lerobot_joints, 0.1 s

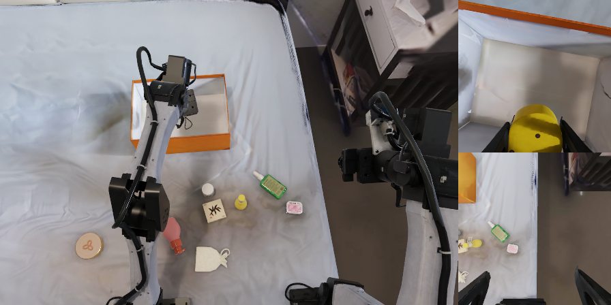R joints -13 78 98 -84 -6 -12, 279 -277 316, 47 0 -88, 1 -100 0, 92. L joints -12 134 128 -61 -8 -21, 540 138 137, 42 6 -91, 19 -98 2, 50. Camera 49 26 954, 39 -3 -92, -7 -100 0
{"right_j1.pos": -13.3, "right_j2.pos": 77.9, "right_j3.pos": 98.4, "right_j4.pos": -83.6, "right_j5.pos": -6.0, "right_j6.pos": -11.9, "right_grip.pos": 100, "left_j1.pos": -12.5, "left_j2.pos": 133.8, "left_j3.pos": 128.3, "left_j4.pos": -61.3, "left_j5.pos": -8.0, "left_j6.pos": -21.5, "left_grip.pos": 54}

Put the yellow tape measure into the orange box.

{"right_j1.pos": -13.3, "right_j2.pos": 77.9, "right_j3.pos": 98.4, "right_j4.pos": -83.6, "right_j5.pos": -6.0, "right_j6.pos": -11.9, "right_grip.pos": 100, "left_j1.pos": -12.9, "left_j2.pos": 137.7, "left_j3.pos": 126.2, "left_j4.pos": -58.1, "left_j5.pos": -6.4, "left_j6.pos": -19.9, "left_grip.pos": 10}
